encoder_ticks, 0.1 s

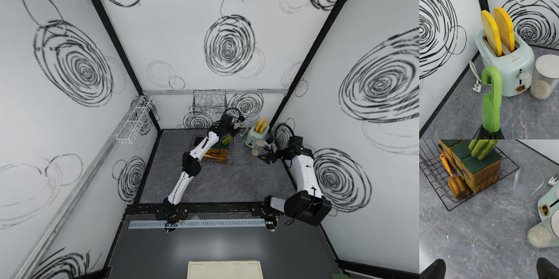R joints -21 71 68 -62 -45 -56, 287 -288 246, 53 54 -65, 71 -70 -1, 85. L joints -40 140 150 -38 13 21, 479 -155 277, 50 -73 -47, -86 -45 -22, 4. Camera -129 65 889, 64 -1 -77, -2 -100 0
1805,2852,2819,1340,1541,1413,85,1588,3645,3749,1617,2201,2285,4

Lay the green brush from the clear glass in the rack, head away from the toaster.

1805,2852,2819,1340,1541,1413,85,1599,3580,3748,1468,2232,2386,1
